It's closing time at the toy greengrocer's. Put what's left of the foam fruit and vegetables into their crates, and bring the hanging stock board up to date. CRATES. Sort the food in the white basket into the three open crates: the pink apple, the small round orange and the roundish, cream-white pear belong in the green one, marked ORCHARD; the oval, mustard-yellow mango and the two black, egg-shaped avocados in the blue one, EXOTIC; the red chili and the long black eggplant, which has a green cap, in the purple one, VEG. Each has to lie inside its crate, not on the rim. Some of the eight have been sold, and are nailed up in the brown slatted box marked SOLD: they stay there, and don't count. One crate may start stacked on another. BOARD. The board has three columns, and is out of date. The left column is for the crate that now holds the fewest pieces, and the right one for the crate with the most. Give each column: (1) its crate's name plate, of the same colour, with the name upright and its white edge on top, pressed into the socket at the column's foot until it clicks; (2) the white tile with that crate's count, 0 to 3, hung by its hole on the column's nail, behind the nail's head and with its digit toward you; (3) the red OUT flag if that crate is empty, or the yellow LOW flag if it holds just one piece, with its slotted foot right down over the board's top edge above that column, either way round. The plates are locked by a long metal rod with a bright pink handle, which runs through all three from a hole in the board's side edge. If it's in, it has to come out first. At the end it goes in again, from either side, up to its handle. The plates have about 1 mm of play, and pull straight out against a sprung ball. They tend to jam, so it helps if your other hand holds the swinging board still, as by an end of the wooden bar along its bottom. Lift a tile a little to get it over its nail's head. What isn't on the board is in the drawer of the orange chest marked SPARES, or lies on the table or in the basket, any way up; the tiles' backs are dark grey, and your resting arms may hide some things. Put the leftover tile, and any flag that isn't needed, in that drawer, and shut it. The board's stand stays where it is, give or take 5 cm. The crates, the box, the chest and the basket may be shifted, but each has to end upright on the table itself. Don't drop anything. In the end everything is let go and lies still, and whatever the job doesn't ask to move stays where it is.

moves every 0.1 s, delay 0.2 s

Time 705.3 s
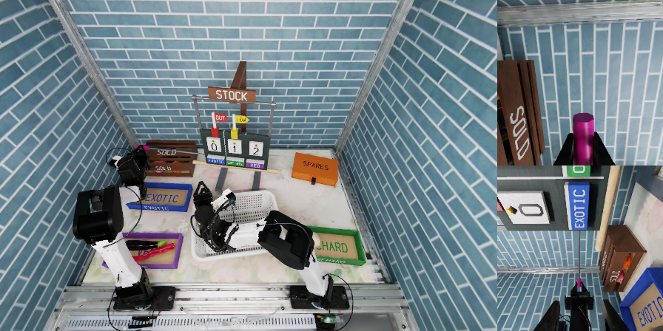C550 R455666370476502597499600498040 L380665419479500598502400500018

L497500500
L497500500
L497500500
L497500500
L497500500
L498499500
L498499500
L498498500
L496498500
L494498501
L495498501
L495498501
